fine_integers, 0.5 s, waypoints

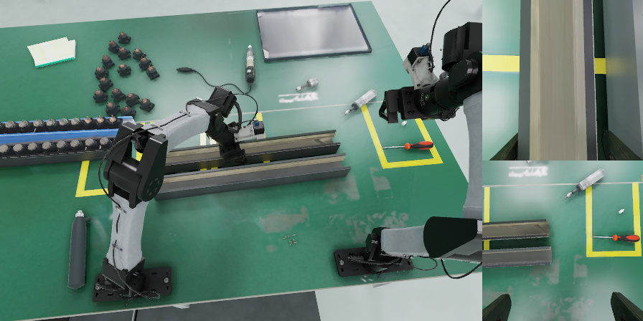R 270 -364 308, 45 0 -89, 0 -100 0, 91. L 360 -2 46, -2 -49 -87, -100 -4 4, 71. Camera -125 35 837, 50 -3 -87, -9 -100 -2
26985,-36395,30819,-30521,30,-7334,9135,36032,-166,4571,19682,-18749,4717,7113

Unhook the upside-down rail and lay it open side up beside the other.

26988,-36394,30818,-30522,0,-7312,9192,35221,1918,15571,19867,-19001,5056,8586
